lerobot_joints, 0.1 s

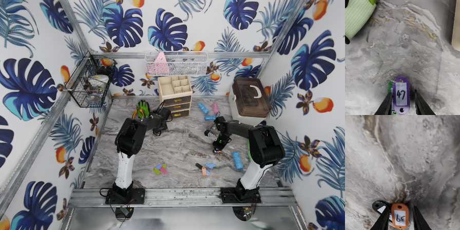R joints 12 103 58 -47 -1 -35, 279 -241 15, -5 2 -100, 73 -68 -5, 33. L joints -26 121 79 -30 -18 -42, 431 156 18, 40 16 -90, 34 -94 -2, 33. Camera -131 62 892, 62 -1 -79, -1 -100 0
{"right_j1.pos": 11.8, "right_j2.pos": 103.1, "right_j3.pos": 57.9, "right_j4.pos": -46.6, "right_j5.pos": -1.3, "right_j6.pos": -35.4, "right_grip.pos": 35, "left_j1.pos": -26.1, "left_j2.pos": 120.9, "left_j3.pos": 79.3, "left_j4.pos": -29.7, "left_j5.pos": -18.4, "left_j6.pos": -42.4, "left_grip.pos": 35}

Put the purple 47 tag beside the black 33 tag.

{"right_j1.pos": 11.8, "right_j2.pos": 103.1, "right_j3.pos": 57.8, "right_j4.pos": -46.5, "right_j5.pos": -1.4, "right_j6.pos": -35.6, "right_grip.pos": 34, "left_j1.pos": -26.1, "left_j2.pos": 120.9, "left_j3.pos": 79.3, "left_j4.pos": -29.7, "left_j5.pos": -18.4, "left_j6.pos": -42.4, "left_grip.pos": 34}
